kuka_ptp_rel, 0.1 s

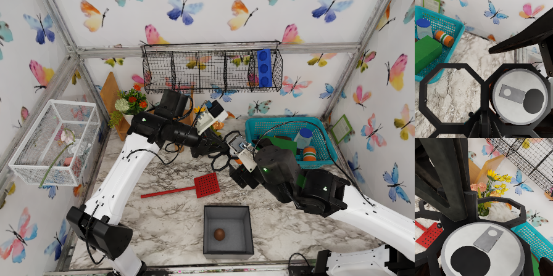R joints 64 72 82 -40 34 -10, 253 -42 357, 83 36 -42, 53 -74 41, 91. L joints -27 96 112 -65 52 22, 277 16 367, 1 -88 -48, -94 -17 29, 7. Camera -132 63 886, 65 -1 -76, -2 -100 -1

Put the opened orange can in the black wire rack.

R: GRIP(91.3)
L: GRIP(0.0)
